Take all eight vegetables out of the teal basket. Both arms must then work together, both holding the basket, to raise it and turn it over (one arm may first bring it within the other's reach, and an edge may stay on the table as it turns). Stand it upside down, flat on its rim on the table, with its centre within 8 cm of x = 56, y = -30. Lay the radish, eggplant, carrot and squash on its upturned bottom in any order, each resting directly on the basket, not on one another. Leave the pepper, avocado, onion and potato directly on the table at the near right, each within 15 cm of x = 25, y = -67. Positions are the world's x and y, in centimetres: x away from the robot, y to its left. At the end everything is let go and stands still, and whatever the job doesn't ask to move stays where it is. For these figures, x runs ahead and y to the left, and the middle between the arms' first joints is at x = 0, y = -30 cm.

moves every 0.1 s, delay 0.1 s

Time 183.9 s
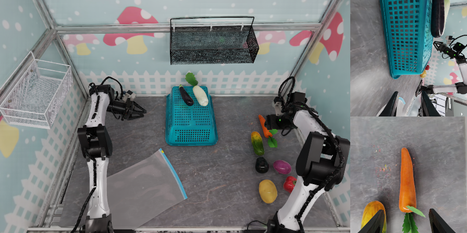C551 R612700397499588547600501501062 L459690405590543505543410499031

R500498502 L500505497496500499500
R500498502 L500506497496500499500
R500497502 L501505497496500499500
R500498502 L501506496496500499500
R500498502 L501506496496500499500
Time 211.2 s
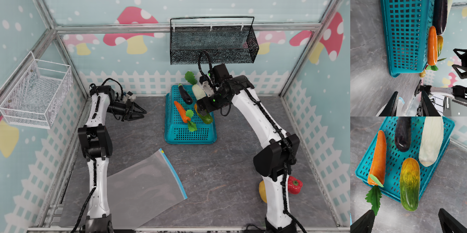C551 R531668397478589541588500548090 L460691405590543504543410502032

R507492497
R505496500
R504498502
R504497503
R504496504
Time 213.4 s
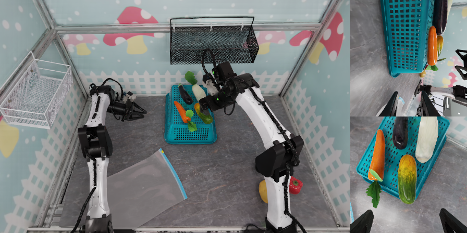C551 R533666396478589541588500547092 L460691405590543504543410502032

hold
hold
hold
hold
hold
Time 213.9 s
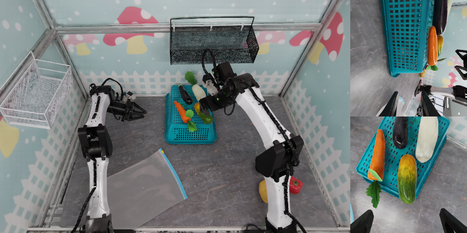C551 R533666396478589541588500547092 L460691405590543504543410502032

hold
hold
hold
hold
hold
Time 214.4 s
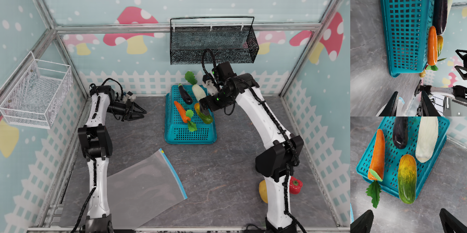C551 R533666396478589541588500547092 L460691405590543504543410502032

done
